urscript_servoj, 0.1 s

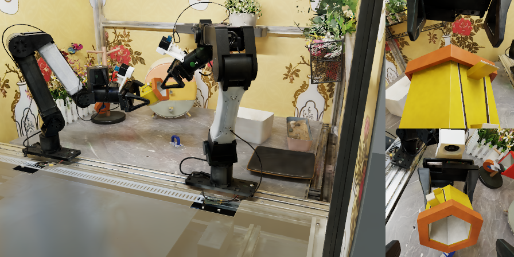R joints 31 65 64 -49 -45 -63, 178 -60 275, 2 83 -56, 93 19 32, 94. L joints -39 75 13 63 40 14, 185 19 203, 19 -98 1, -95 -19 -26, 68. Camera -887 -568 528, 87 34 -34, 37 -93 0
servoj([0.5435, 1.1357, 1.1086, -0.8620, -0.7854, -1.0969]) # right
rq_move(1) # right
servoj([-0.6886, 1.3101, 0.2289, 1.0934, 0.6973, 0.2504]) # left
rq_move(72) # left

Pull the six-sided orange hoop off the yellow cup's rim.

rq_move(0) # right
servoj([-0.6891, 1.2927, 0.2391, 1.1599, 0.7049, 0.2597]) # left
rq_move(99) # left
